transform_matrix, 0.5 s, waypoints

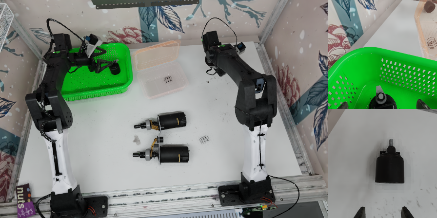R 539 -323 81, 39 -52 -76, -89 -44 -16, 39. L 610 208 112, 36 -83 -43, -91 -41 2, 76. Camera -43 -7 847, 45 -3 -89, -8 -100 -1
right matrix: 0.250 -0.886 0.391 0.539 -0.734 -0.437 -0.520 -0.323 0.631 -0.157 -0.759 0.081; gripper: 0.039
left matrix: 0.188 -0.913 0.362 0.610 -0.387 -0.408 -0.827 0.208 0.903 0.015 -0.430 0.112; gripper: 0.076

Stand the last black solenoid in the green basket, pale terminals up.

right matrix: 0.212 -0.907 0.364 0.539 -0.749 -0.389 -0.535 -0.334 0.627 -0.159 -0.762 0.079; gripper: 0.040
left matrix: 0.194 -0.914 0.356 0.610 -0.386 -0.405 -0.829 0.209 0.902 0.023 -0.431 0.109
